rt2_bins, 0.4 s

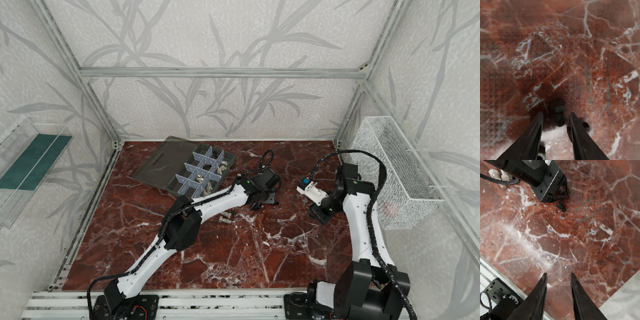R 258 -311 154, 27 27 -93, 69 -72 -1, 31. L 404 -177 23, 46 -34 -82, -25 -94 25, 37. Camera -118 -62 888, 64 0 -77, 0 -100 0

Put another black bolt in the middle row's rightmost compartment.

0 128 128 128 128 128 128 170 128 128 128 128 128 128 151
